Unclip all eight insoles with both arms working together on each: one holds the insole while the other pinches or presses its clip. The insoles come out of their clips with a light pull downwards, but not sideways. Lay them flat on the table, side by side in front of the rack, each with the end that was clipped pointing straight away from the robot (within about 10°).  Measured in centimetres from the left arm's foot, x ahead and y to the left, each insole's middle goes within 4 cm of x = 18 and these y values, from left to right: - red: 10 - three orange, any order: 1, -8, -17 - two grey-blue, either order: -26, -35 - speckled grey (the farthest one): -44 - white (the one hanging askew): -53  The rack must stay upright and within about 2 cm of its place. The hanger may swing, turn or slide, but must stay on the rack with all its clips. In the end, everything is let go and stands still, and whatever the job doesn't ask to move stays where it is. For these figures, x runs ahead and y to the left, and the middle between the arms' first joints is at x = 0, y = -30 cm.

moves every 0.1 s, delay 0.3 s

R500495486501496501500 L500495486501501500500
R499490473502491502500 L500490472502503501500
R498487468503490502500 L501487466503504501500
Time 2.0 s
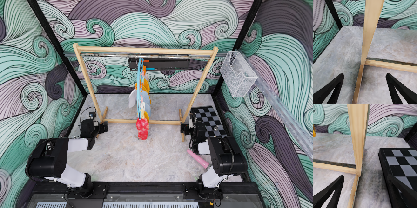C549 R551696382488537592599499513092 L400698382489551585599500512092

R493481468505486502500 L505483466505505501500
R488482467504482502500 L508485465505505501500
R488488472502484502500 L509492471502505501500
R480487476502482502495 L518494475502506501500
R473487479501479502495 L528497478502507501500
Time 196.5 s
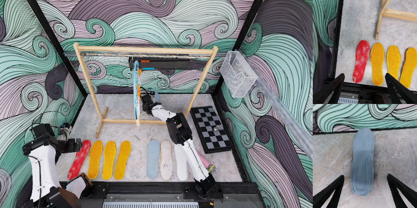C549 R491706426509567574599497490092 L384678331494591540599501513089

R501500508503503503500
R500500508503503503500
R500500508503503503500
R500500508503503503500
R500500508503503503500
R500500508503503503500
R500500507503503503500
R500499506503502502500
R499498504503501501500
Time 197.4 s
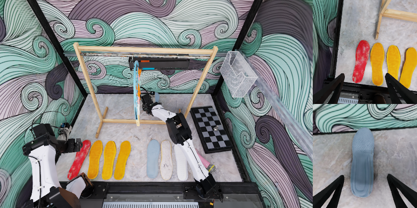C549 R491706427510567574599497489092 L384678331494591540599501513089

R498496504503501501500
R498497503
R498497503
R498498503
R498498503
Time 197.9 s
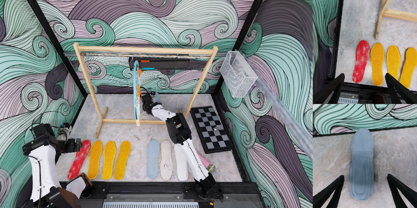C549 R492707428511566574599499487092 L384678331494591540599501513089

R498498503
R498498503
R498498503
R498498502
R498498501
R498498501
R498499500
R499499500
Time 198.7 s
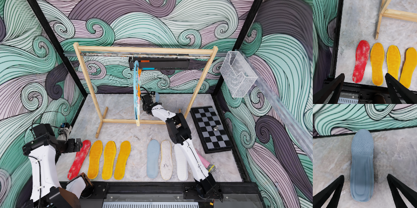C549 R492707428511565575599499486092 L384678331494591540599501513089

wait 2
R497506503
R496513506
R496513506
R498515505
R498512505
R497509506
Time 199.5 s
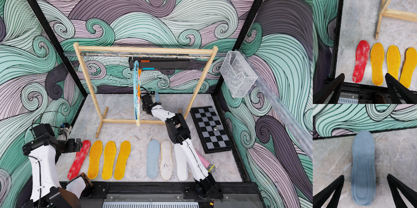C549 R491709430511565575599500486092 L384678331494591540599501513089

R498508505
R500508504
R500507503
R500507504
R500507503
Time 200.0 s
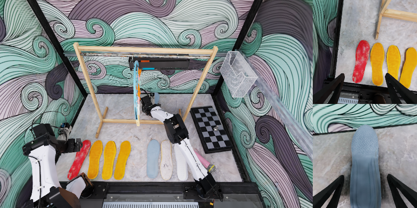C549 R490714431511565575599499486092 L384678331494591540599501513089

R500506503
R500504501
R501504500
R501504500
R501504500
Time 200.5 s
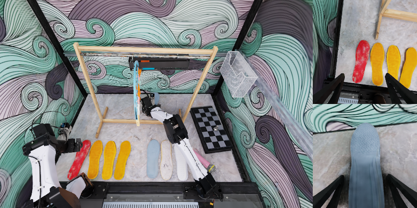C549 R490716432511564576599500486092 L384678331494591540599501513089

R501504499
R501504499
R502504499
R502504499
R502504499
R501504499
R501504499
R501504499
R501504499
R501504499
R501504499
R501504499
R500504498
R500504498
R500504498
R500504498
R500504498
R500504498
R500503498
R500504498
R500503498
R500503498
R500503498
R500502498
R500500498
R500500498499499500495
R500501498499499500495
R500501498499499499492
R500501498498499499492
R501500498498499499492
R501500498498499499492
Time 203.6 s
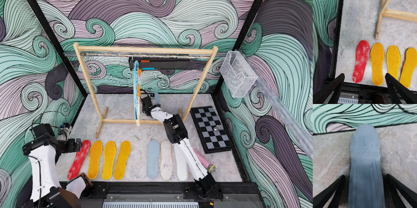C549 R490716433510564576599501486085 L384678331494591540599501513089

R501501498498499499492
R501501498498500499492
R502500498498500499492
R502500498498500499492
R502501497498500499492
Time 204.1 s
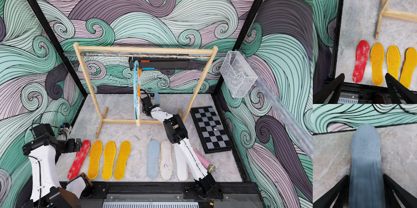C549 R490716433510564576599501487072 L384678331494591540599501513089

R502501497498500499492
R502501498498500499495
R502500497498500499506
R502500497
R502500497
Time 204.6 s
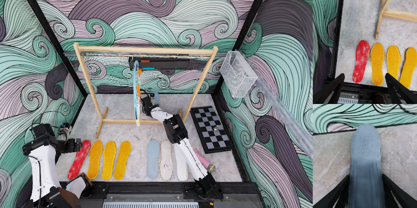C549 R490716433510564576599501487067 L384678331494591540599501513089

R502501497
R502501497
R502500498
R502501497
R502500498
R501500497
R501501497
R502500498
R502501498
R502500498
R502500497
R502488497499500500500
R503475496500500500500
R504464495501500501500
R504452494
R505444490503500502500
R503438487506500504500
R504440478507499504500
R502443473508499505500
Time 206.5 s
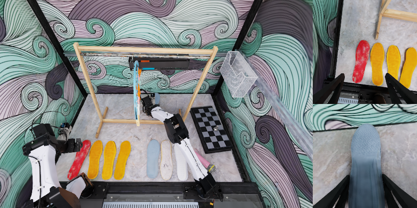C549 R491715431511566574599498487067 L384678331494591540599501513089

R502451468509499506500
R500457466509498506500
R496461469509498506500
R496462471510499507500
R496463470510499507500
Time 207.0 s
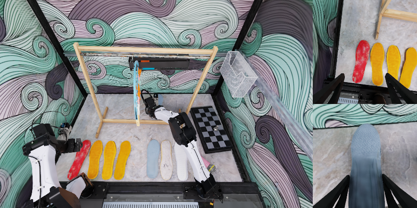C549 R498707418512568573599496488067 L384678331494591540599501513089

R498464468510500507500
R496464467510500507500
R495465467510500507500
R495467468509500507500
R493469467509500507500
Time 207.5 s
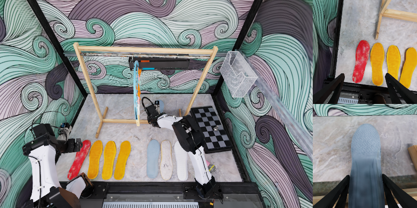C549 R500706401508568572600496492067 L384678331494591540599501513089

R492471466509500507500
R491473465508500506500
R489474464508500506500
R488474464508501506500
R489476463508501506500
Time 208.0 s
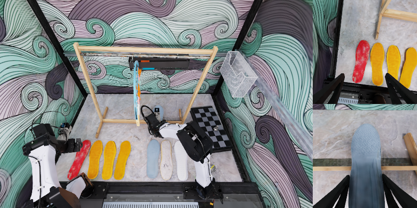C549 R499704384504568573600497497067 L384678331494591540599501513089

R489477462507501506500
R491479462506501506500
R492480463505502505500
R491483462505502504500
R490486461505503504500
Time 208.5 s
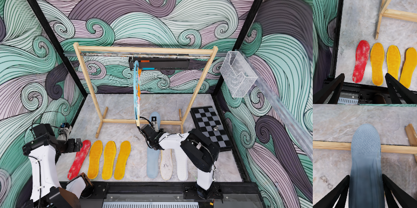C549 R494703367499566575600498503067 L384678331494591540599501513089

R492487463504503503500
R491488464504503503500
R491487465504504503500
R490487469504504504500
R487488469504504504500
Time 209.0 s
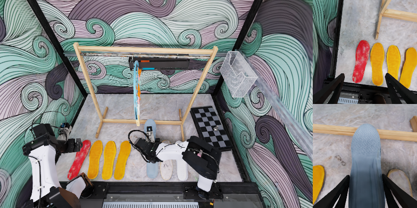C549 R487704349495566575600499508067 L384678331494591540599501513089

R483488470505504504500
R482489473505504503500
R482493472504504502500
R483494472504504502500
R485493476504504502500
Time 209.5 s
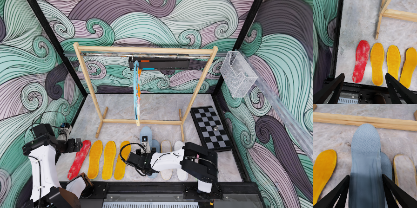C549 R481704335492566575599500511067 L384678331494591540599501513089

R487496477504504502500
R490498481504504502500
R493497487505504501500
R496499490505503501500
R498499495505503502500
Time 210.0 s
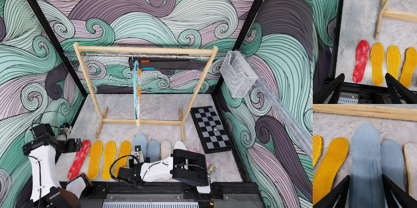C549 R473707323492566574599500511067 L384678331494591540599501513089

R498500497505503503500
R498497499505503503500
R497496499505502503500
R497496500505502503500
R496497500505501503500
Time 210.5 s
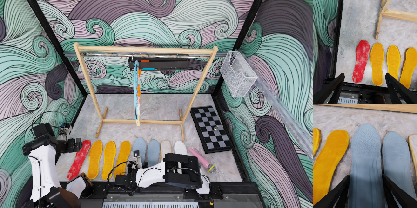C549 R472713319494567574600498509067 L384678331494591540599501513089

R497498499504501502500
R497498499504501502500
R498497499504501502500
R498495500504501503500
R498495499504501502500
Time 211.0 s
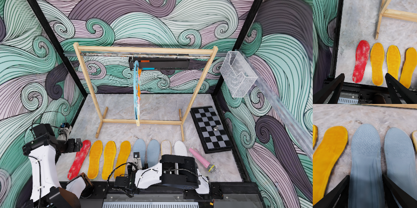C549 R471715319494566575600499509067 L384678331494591540599501513089

R499494499503501502500
R500494499503501501500
R500494499503501502500
R500494499503501502500
R499494499503501502500
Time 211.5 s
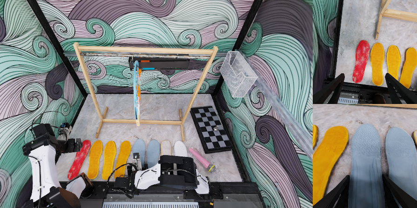C549 R471716319494565576600499509067 L384678331494591540599501513089

R500494499503501501500
R501494499503501501500
R500494499
R500494499502501501500
R500494499
R500494499503501502500
R499491499503501502514
R498489499503501503511
R495477499503501507507
R492464499503501511500
R492452500503501514500
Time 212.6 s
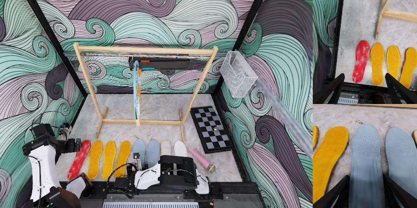C549 R471716319493565576600500508075 L384678331494591540599501513089

R493443500502501516500
R509448503501501511500
R527458505500502504500
R537469505
R542473506498502496507
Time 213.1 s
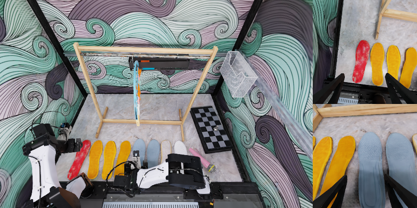C549 R468705319486564576599512508078 L384678331494591540599501513089

R543474506498501495507
R546473507497501494500
R535479504498500495500
R536480504498500494505
R539482503498499493505
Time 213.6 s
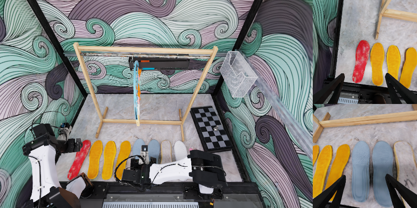C549 R480695321487565575599513505084 L384678331494591540599501513089

R546479505497500493500
R536481504498500495500
R536482504498499495500
R539484504498499494500
R547482506497500493500
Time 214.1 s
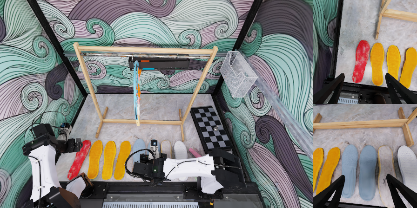C549 R494689323492568573600508503089 L384678331494591540599501513089

R536484504498499495500
R536486504498499495500
R540489504498498495500
R547486507497499495500
R535487504498498497500
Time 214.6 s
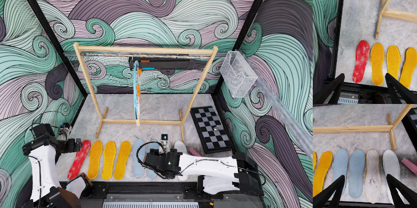C549 R507682327496571571600505502089 L384678331494591540599501513089

R533488503498497497500
R536492504498497496500
R544490506497498496500
R533490504498497497500
R530490503498495497500
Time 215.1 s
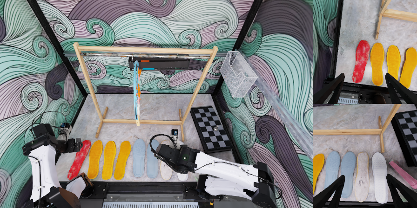C549 R520678330498572569600503499089 L384678331494591540599501513089

R531492503497494497500
R539490506497496498500
R527492502498495498500
R523491501498493499500
R524490503498492499500
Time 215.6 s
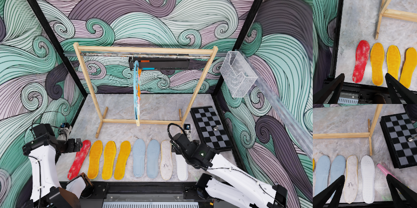C549 R536674335502574567600502495089 L384678331494591540599501513089

R534487507498495500500
R534482508501494501500
R529477509502493501500
R520477509504492501500
R518478510504493501500
